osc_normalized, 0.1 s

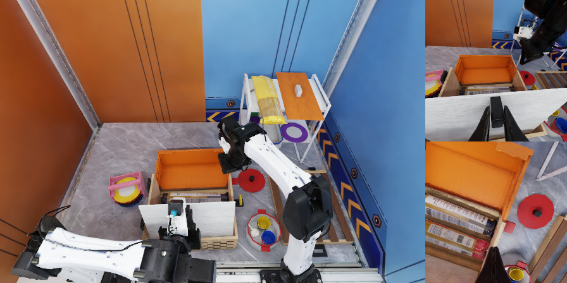R 335 -112 187, 19 14 -97, 35 -93 -7, 0. L 129 24 269, 93 -11 -35, -9 -99 8, 17. Camera -140 -52 891, 65 0 -76, -1 -100 -1

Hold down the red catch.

[0.012, -0.015, 0.012, -0.007, 0.016, -0.059, 1.00, 0.094, -0.002, -0.014, -0.006, 0.094, -0.016, 0.77]
